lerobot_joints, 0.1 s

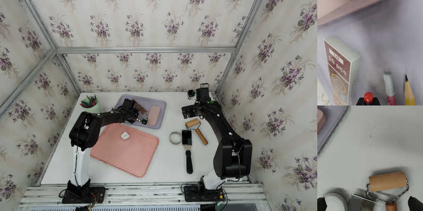R joints 2 91 76 -42 -6 -11, 404 -267 186, 55 14 -82, 25 -97 1, 84. L joints -24 126 82 -7 -1 99, 501 81 28, 59 -25 -77, -64 44 -63, 5. Camera -138 -63 878, 65 -2 -76, -2 -100 1
{"right_j1.pos": 2.0, "right_j2.pos": 91.2, "right_j3.pos": 75.6, "right_j4.pos": -41.7, "right_j5.pos": -6.4, "right_j6.pos": -10.7, "right_grip.pos": 94, "left_j1.pos": -24.3, "left_j2.pos": 126.4, "left_j3.pos": 82.4, "left_j4.pos": -6.6, "left_j5.pos": -0.8, "left_j6.pos": 98.5, "left_grip.pos": 6}

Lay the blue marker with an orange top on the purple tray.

{"right_j1.pos": 2.0, "right_j2.pos": 91.2, "right_j3.pos": 75.6, "right_j4.pos": -41.7, "right_j5.pos": -6.4, "right_j6.pos": -10.7, "right_grip.pos": 94, "left_j1.pos": -24.4, "left_j2.pos": 126.8, "left_j3.pos": 83.3, "left_j4.pos": -7.8, "left_j5.pos": -0.3, "left_j6.pos": 97.9, "left_grip.pos": 25}
